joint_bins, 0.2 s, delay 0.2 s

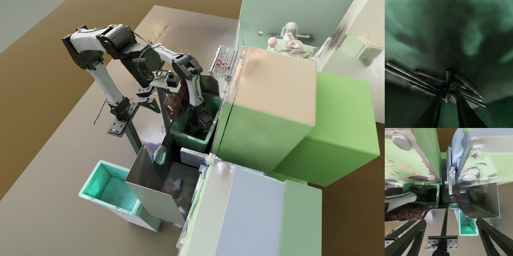R joints -14 77 99 -84 -5 -13, 276 -261 605, 47 -1 -88, -1 -100 1, 92. L joints -32 164 88 -19 8 -67, 301 -4 25, -15 -6 -99, 56 -83 -3, 27. Camera 534 -695 1200, -17 50 -85, 95 31 -1

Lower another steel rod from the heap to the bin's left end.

128 128 128 128 128 128 255 128 128 127 129 128 128 0
